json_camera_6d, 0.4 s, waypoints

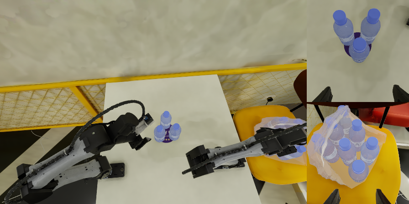R 576 177 706, 76 16 63, 23 84 -49, 46. L -42 137 718, 55 8 83, 54 72 -43, 77. Camera 919, -3 -49 -87
{"right": {"position": [0.576, 0.177, 0.706], "rotation": [0.610, -0.514, -0.603, 0.230, 0.843, -0.486], "gripper": 0.046}, "left": {"position": [-0.042, 0.137, 0.718], "rotation": [0.638, -0.685, -0.353, 0.542, 0.724, -0.426], "gripper": 0.077}}

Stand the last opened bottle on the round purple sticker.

{"done": true}
